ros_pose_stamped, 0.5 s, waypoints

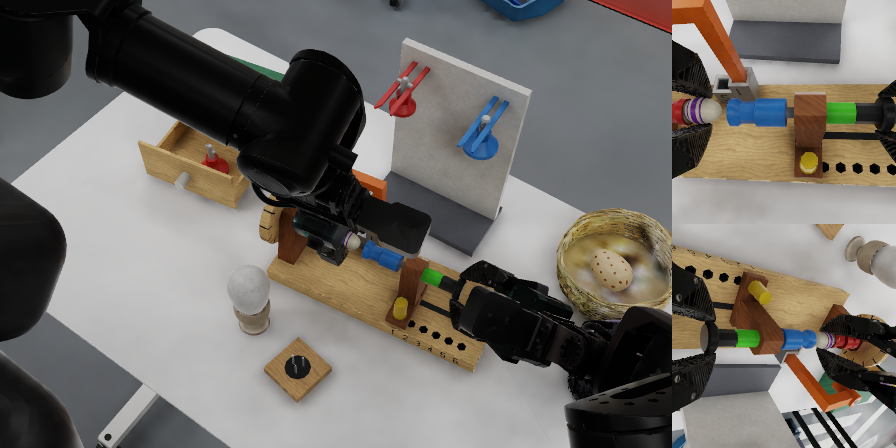R 537 -147 97, 31 75 -59, 81 12 58, 30. L 515 18 99, 37 6 -93, -92 -14 -37, 24. Camera 18 -325 967, 47 34 -81, 59 -81 0
right_pose: {position: {x: 0.5370, y: -0.1471, z: 0.0971}, orientation: {x: -0.493, y: -0.743, z: -0.445, w: 0.086}}
right_gripper: {position: 0.0299}
left_pose: {position: {x: 0.5148, y: 0.0183, z: 0.0987}, orientation: {x: -0.745, y: 0.639, z: -0.122, w: 0.146}}
left_gripper: {position: 0.0245}

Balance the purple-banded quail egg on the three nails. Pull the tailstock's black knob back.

right_pose: {position: {x: 0.5370, y: -0.1473, z: 0.0971}, orientation: {x: -0.493, y: -0.742, z: -0.446, w: 0.088}}
right_gripper: {position: 0.0209}
left_pose: {position: {x: 0.4994, y: 0.0121, z: 0.1410}, orientation: {x: -0.744, y: 0.641, z: -0.123, w: 0.143}}
left_gripper: {position: 0.0182}
